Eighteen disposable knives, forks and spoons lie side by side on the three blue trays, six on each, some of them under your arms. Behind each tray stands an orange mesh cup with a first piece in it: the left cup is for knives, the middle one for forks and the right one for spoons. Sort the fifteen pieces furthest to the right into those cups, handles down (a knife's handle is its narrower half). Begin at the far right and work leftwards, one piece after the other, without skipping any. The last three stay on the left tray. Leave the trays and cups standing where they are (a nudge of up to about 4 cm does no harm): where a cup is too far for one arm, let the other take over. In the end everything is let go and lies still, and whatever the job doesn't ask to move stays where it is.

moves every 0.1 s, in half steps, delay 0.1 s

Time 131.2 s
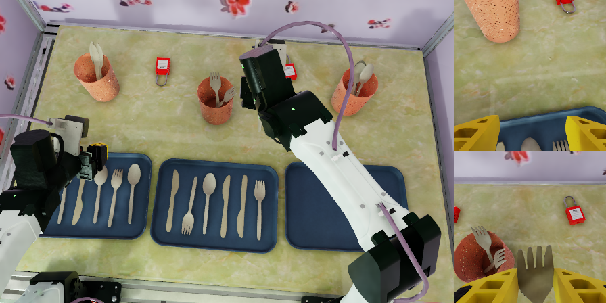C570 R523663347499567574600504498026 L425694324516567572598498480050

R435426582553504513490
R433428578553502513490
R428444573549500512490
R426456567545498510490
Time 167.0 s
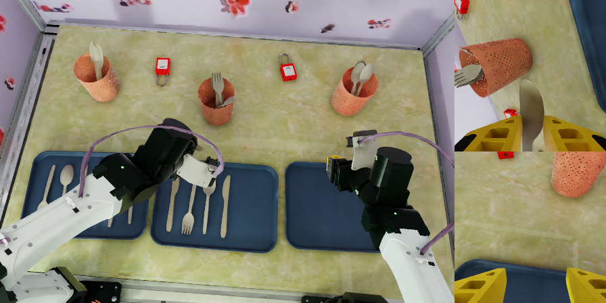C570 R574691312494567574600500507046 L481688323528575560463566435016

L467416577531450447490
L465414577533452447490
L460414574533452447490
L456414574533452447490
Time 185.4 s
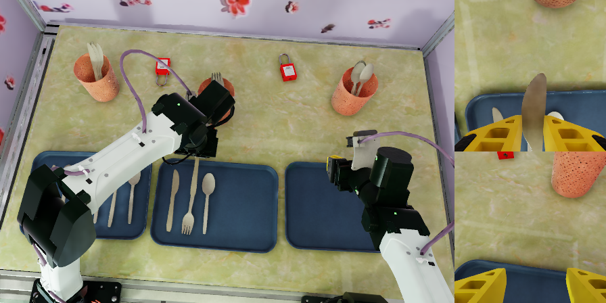C570 R574691312495567574600500507046 L485700323502598520599500487016

L454436572535504493490
L452434573536504495490
L452434571538504495490
L452430571540504494490
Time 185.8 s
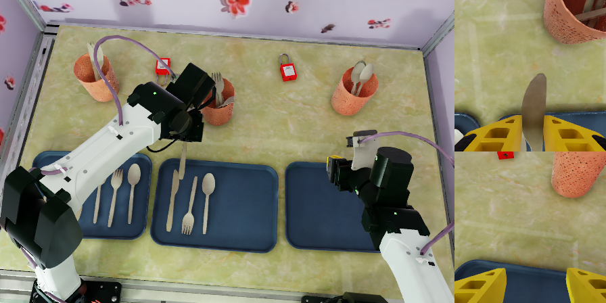C570 R574691312495567574600500507046 L478694332504595530599500487016

L452428571540504494490
L452426573542502494490
L452424575542502494490
L452424573542502494490
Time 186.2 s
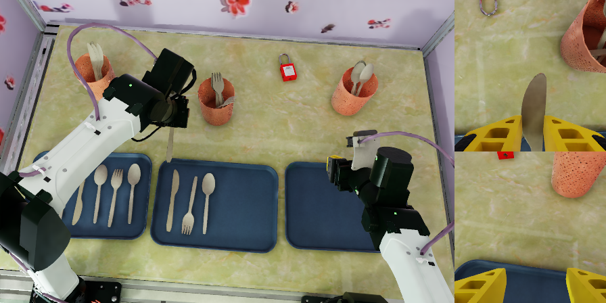C570 R574691312495567574600500507046 L471688341505591540599500486016

L452422573544502496490
L450420571544502496490
L450416571546502496490
L450412571546502496490
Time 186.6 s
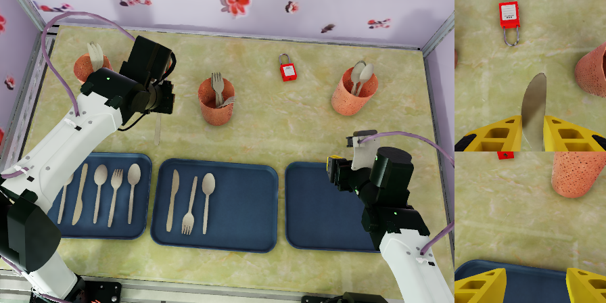C570 R574691312495567574600500507046 L463683350506586550599501487016

L450410569548502498490
L450410569550504498490
L452408567550504498490
L450404567550504498490
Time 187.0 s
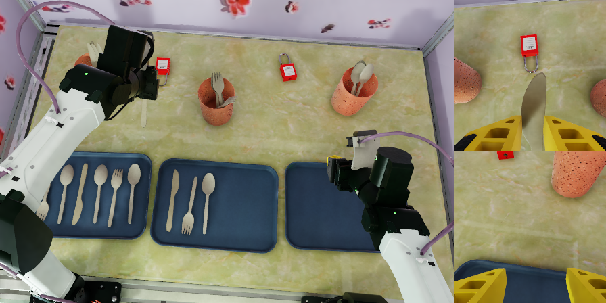C570 R574691312495567574600500507046 L456678357505580560599503487016

L452400567552504497490
L454398564552504497490
L453396560554506497490
L455392560556506497490
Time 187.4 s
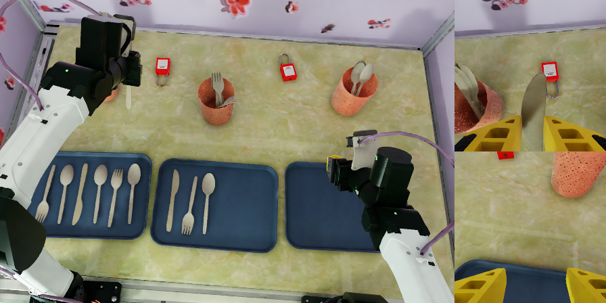C570 R574691312495567574600500507046 L447672366503571570599507488016

L453388558558506499490
L455384558560506499490
L455378556562506500490
L453374554564506500490
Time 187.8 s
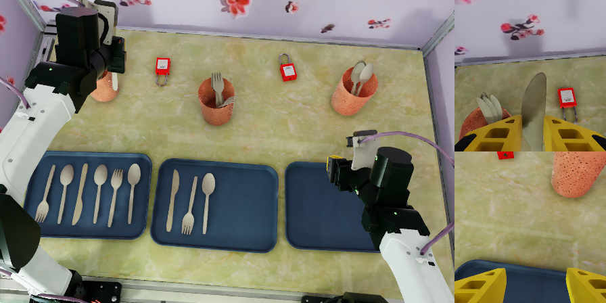C570 R574691312495567574600500507046 L438666375503559581599510490016

L451370553568504500490
L448368551570502498490
L444388543566500496490
L439410538562496494490
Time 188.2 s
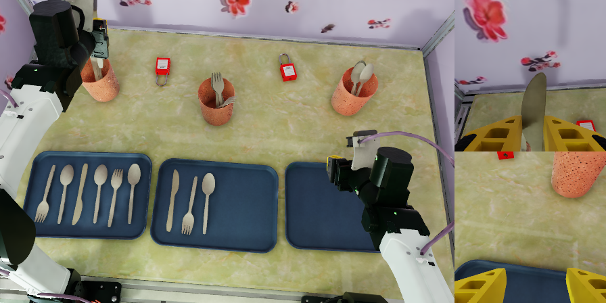C570 R574691312495567574600500507046 L430657383501542591599512493016

L444450525552496493490
L453482514541494492490
L468506505535496489490
L476518500531498487490
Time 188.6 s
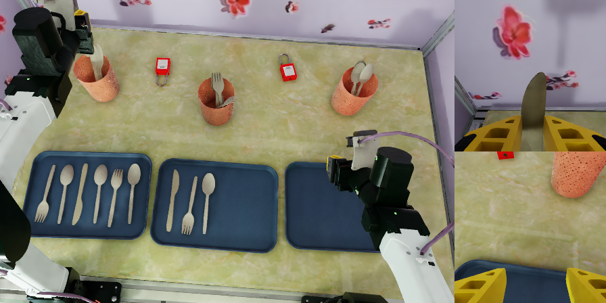C570 R574691312495567574600500507046 L421657386498529596599511499016

L482524498527498486490
L482526496525498486490
L485526493525498486490
L487526491523498486490
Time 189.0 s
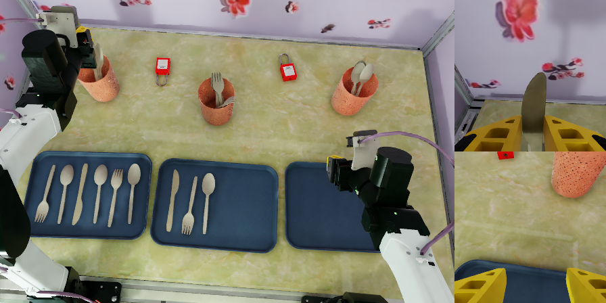C570 R574691312495567574600500507046 L418668384497529596600506502016

L489526489521498488490
L489520491519498490490
L491506493519498492490
L492498497518498494490
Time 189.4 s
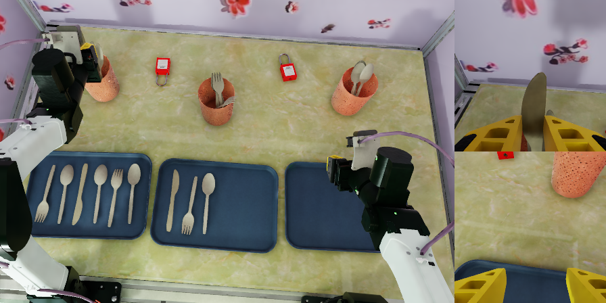C570 R574691312495567574600500507046 L418679381496530595600502503016

L492494497516500495490
L490492497516500497490
L490496495514500497490
L492494497514500497490
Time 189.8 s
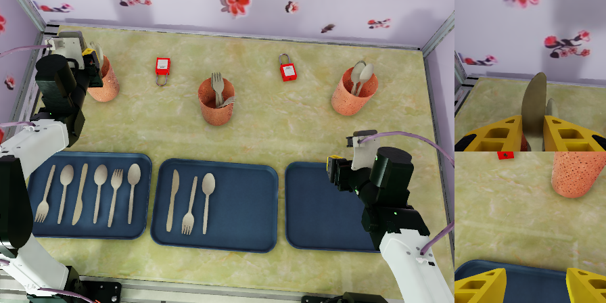C570 R574691312495567574600500507046 L417683380496531595600501504016

L494494497514500497490
L494492499514500497490
L494492497514500497490
L494490499514500497490
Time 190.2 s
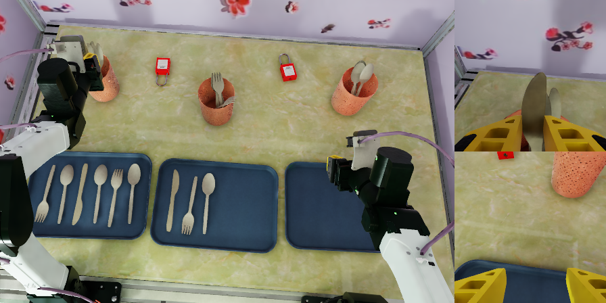C570 R574691312495567574600500507046 L417686380496533594600500504016

L494484499516500497490
L494480501516500497490
L494476501516500497490
L494476503516500499490
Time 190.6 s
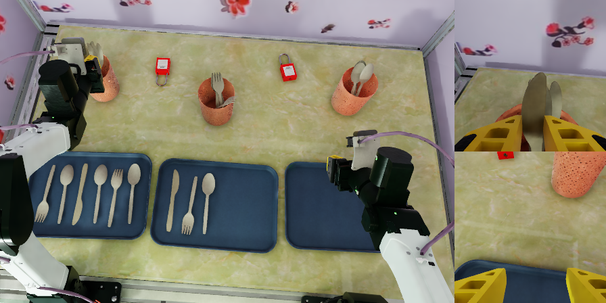C570 R574691312495567574600500507046 L417687379496534594600500504016

L494476503516500499490
L494474503516500499490
L496472504516500499490
L499472506514502499490
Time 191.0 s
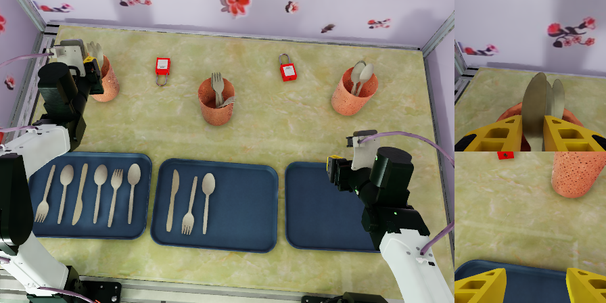C570 R574691312495567574600500507046 L416687379496533594600500505016

L501476506512502499490
L500484504508502499490
L500492502
hold
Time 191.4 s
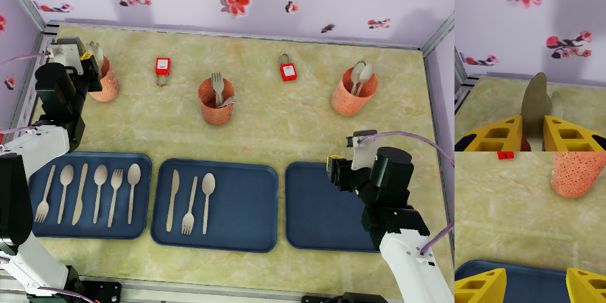C570 R574691312495567574600500507046 L416684380497527596600499504016

hold
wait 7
R490504497494502501500 L500502498498498500523
R479510494488506501500 L500502498498500500523
R461518485476510502500 L500502498498498500519
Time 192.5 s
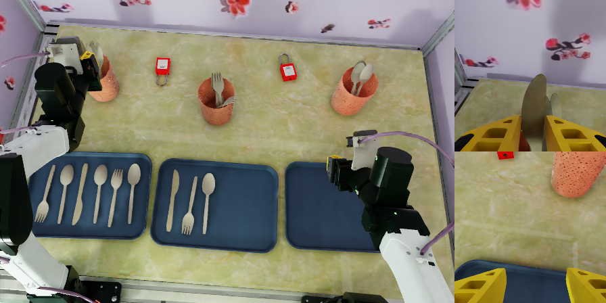C570 R574691312495567574600500507046 L416683380497526596600499504028

R442526479464514503500
R435534474456518502500 L500504498
R439544465452522500500 L502502498
R442546457450524500500 L501500492
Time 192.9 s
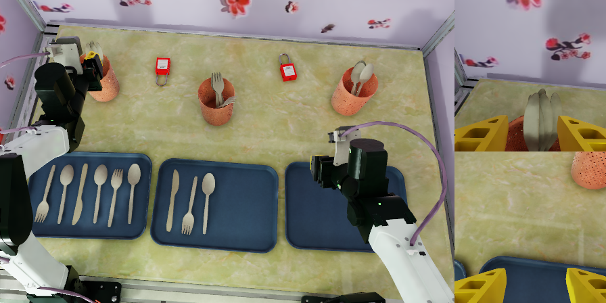C570 R563691312494575566600502506046 L416684380497526596600499504037

R446546453450526499500 L503496486
R446540455451524496500 L505482463496500500500
R444536455453520496500 L505464445496502500500
R444534457457518494500 L510456431492504501500
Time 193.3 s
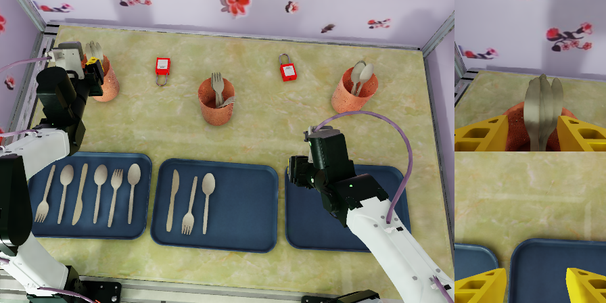C570 R551695309497586551600504499046 L416687376497531595600499504037

R442530457459514492500 L516456428490508501500
R442530457459512492500 L519480426484512501513
R442528459459512490500 L521508422476514502513
R444528457459512490500 L523528422472516503507
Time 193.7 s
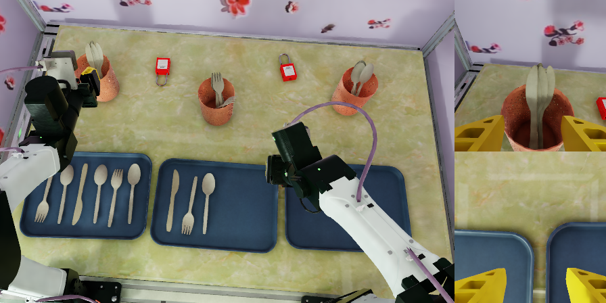C570 R538696308497593538600505496046 L417682365498535594600498503046

R442528455459510488500 L525532423470518505500
R443530451459510488500 L525528421470520505500
R441530449459510488500 L525524419472520505500
R441530447457508488500 L525520417474520504500
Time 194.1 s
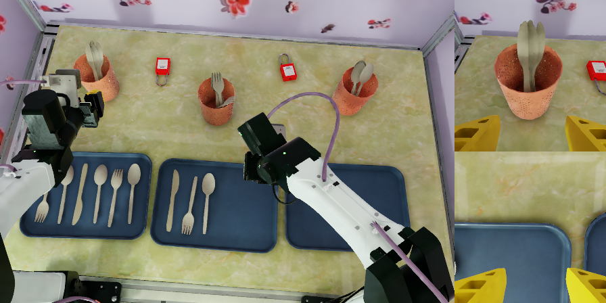C570 R527697308499596528600503493046 L419687355503547588600499498050

R441528447457508488500 L523520416476520504500
R443528447457508488500 L521516418478520504500
R443528447459508486500 L519512418480518504500
R445530449461506485500 L519522424476518502500
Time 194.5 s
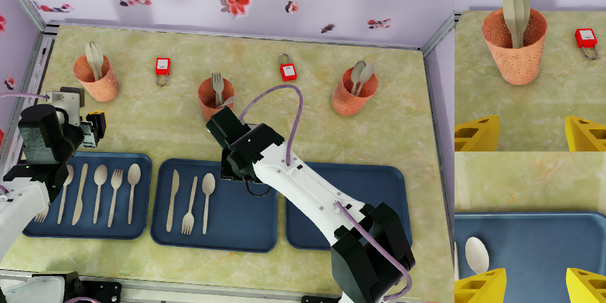C570 R513699307500599515600502491046 L422691342509557581600499490050

R452530452465504487500 L518534434472518503500
R472528454469504487500 L515536448474516502500
R484524459475502486500 L512526451480514502500
R489524467479502488500 L510510453488512501500
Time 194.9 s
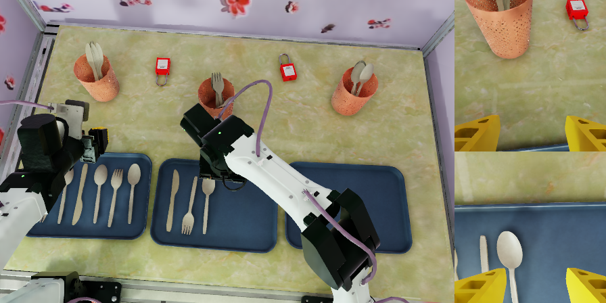C570 R502700307499600508599502490046 L423696333513566574599498485050

R487524469481500488500 L510496457494510501500
R489526471481498488500 L509490465498510500500
R493528468481498488500 L507492469498508502500
R501526466483498487500 L506496475498508502500
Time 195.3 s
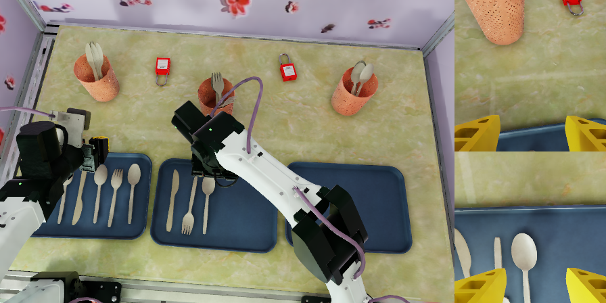C570 R498700308498600507599503490046 L424696328514568572598497483050

R503526466483498487500 L504492478500508502500
R501526468483498487500 L504486482502506502500
R497526470485498487500 L504482482504506502500
R497528470485498487500 L505482484506506499500
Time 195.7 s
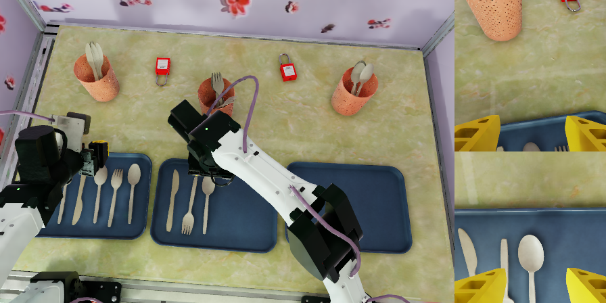C570 R496701309497600508600503491046 L424696326515568572598498482050

R503528468483500487500 L505488486504506500500
R509526467483500487500 L505492490
R513526465483500485500 L503492494
R515526465483500485500 L503492494
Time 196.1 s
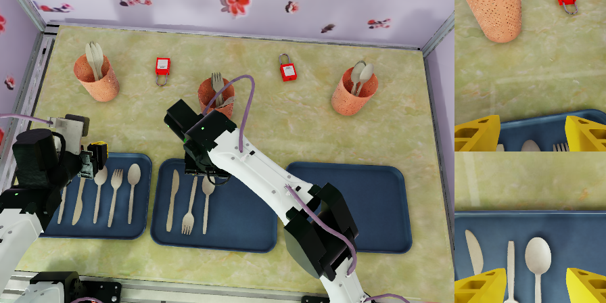C570 R494701309497600508600504492046 L424695325515567573598498481050

R515526465483500485500 L503492494
R513526465483500485500 L502494496
R513524469485500487500
R512514475489500491500
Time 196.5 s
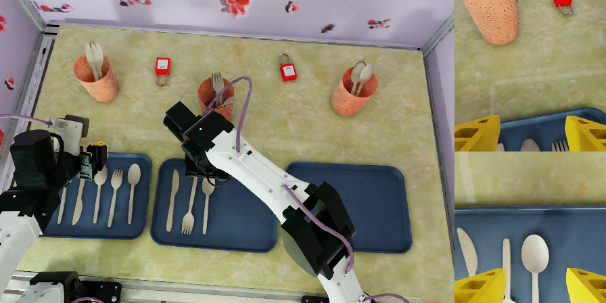C570 R495703308500600504600500491046 L425694324517566573598498479050

R509504485493500495500
R505500493
R504500496
hold
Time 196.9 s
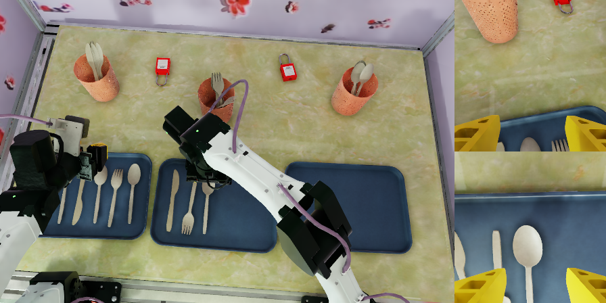C570 R496704305503600500600497491046 L425694324517567572598498479050

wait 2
R494512497
R491524493
R489536489
R489550489
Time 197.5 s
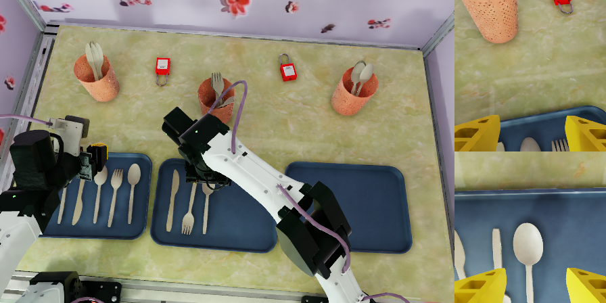C570 R495704304504600500600497492046 L425694324517567572598498479050

R491558495
R490562501
R492558505
R492552505
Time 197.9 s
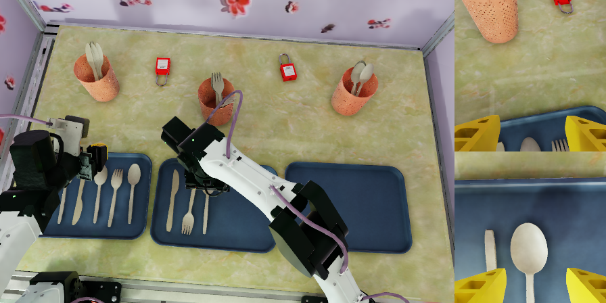C570 R495711302505600499600495492046 L425694324517567572598498479050

R493540507
R492532505
R494528505
R498528502
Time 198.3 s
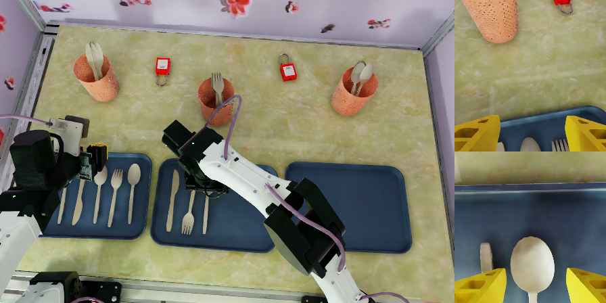C570 R494715303504600500600496492046 L425694324517567572598498479050

R498526500
R500526500
R500524500
R500522500
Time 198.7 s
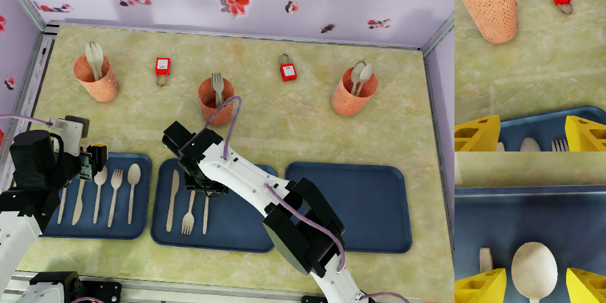C570 R494716303503600500600497492046 L425694324517567572598498479050

R500520500
R500518498
R502518498
R502518498
R502516498
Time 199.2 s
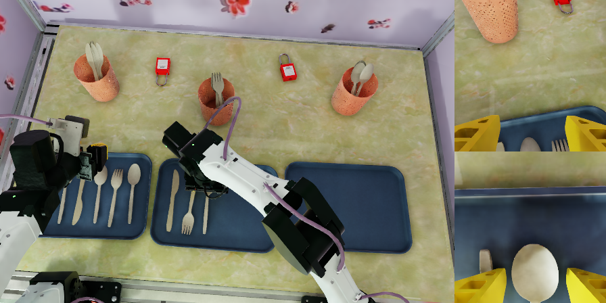C570 R494716303503600500600497492046 L425694324517567572598498479050

R502516498
R504516496500502500460
R504516496500502500460
R512516497500502496470
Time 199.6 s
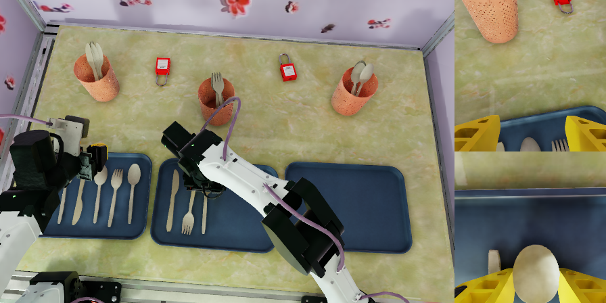C570 R493717303501600501600499492031 L425694324517567572598498479050

R512516497498502496470
R512504497497502494469
R512492497
R512470497
R512448497
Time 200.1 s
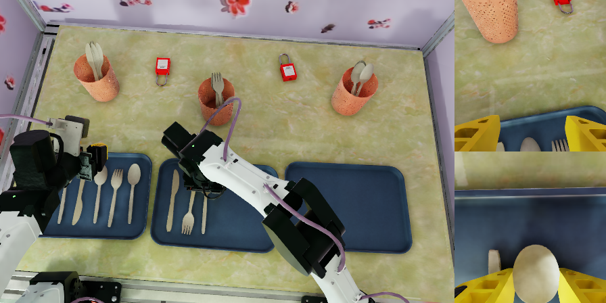C570 R493717303501600501600499491031 L425694324517567572598498479050

R512434497
R504422504
R502436504
R504448504
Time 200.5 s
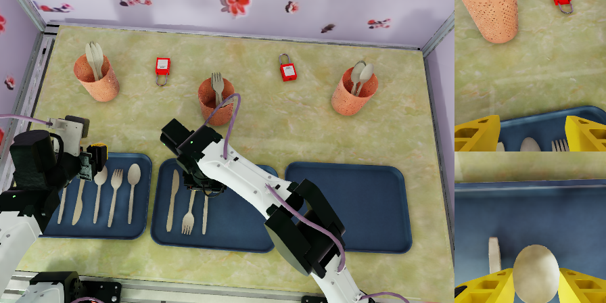C570 R493712303503600499600497491031 L425694324517567572598498479050

R506458501
R504460504
R501460506
R501462508506500503490
